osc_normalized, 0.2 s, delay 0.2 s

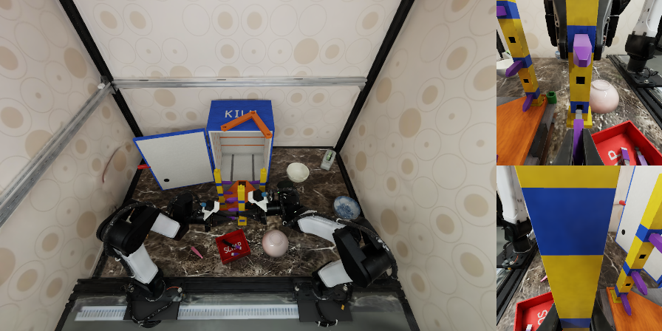R 232 -15 192, 1 99 -17, 100 -1 1, 22. L 234 43 123, 0 -99 -12, -100 0 -1, 9. Camera -145 -36 907, 64 0 -77, -1 -100 0

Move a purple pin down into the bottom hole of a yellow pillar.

[0.000, 0.000, 0.000, 0.000, 0.000, 0.000, 1.00, -0.001, -0.002, 0.001, 0.000, 0.000, 0.000, 1.00]
